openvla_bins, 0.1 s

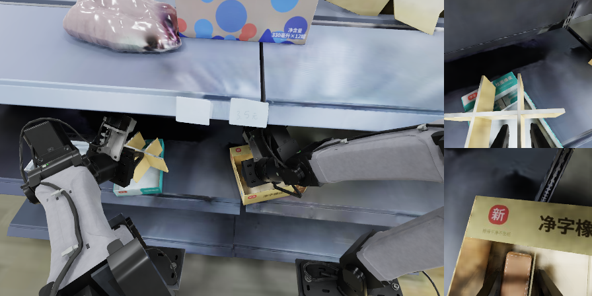R 79 62 658, -29 12 95, 93 -23 31, 39. L -208 15 576, 31 -24 92, 91 36 -22, 24. Camera 574, 2 -64 -77

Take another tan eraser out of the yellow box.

128 126 127 129 128 128 107 128 128 128 128 128 128 65
